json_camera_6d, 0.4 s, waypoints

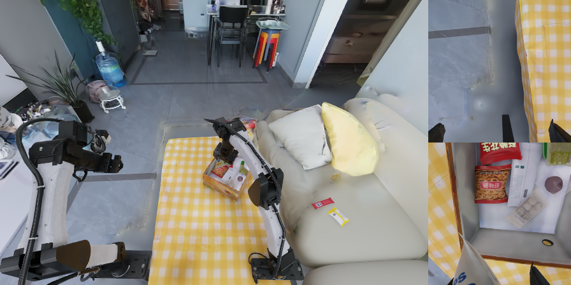R 45 93 853, -9 60 80, 88 43 -22, 54. L -403 87 663, -2 26 97, 100 4 1, 92. Camera 1275, 2 -69 -72
{"right": {"position": [0.045, 0.093, 0.853], "rotation": [0.475, -0.679, 0.559, 0.875, 0.429, -0.223], "gripper": 0.054}, "left": {"position": [-0.403, 0.087, 0.663], "rotation": [0.031, -0.966, 0.257, 0.999, 0.036, 0.012], "gripper": 0.092}}

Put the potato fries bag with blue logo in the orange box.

{"right": {"position": [0.033, 0.105, 0.864], "rotation": [0.505, -0.653, 0.564, 0.860, 0.437, -0.264], "gripper": 0.052}, "left": {"position": [-0.403, 0.087, 0.663], "rotation": [0.032, -0.966, 0.257, 0.999, 0.036, 0.012], "gripper": 0.092}}
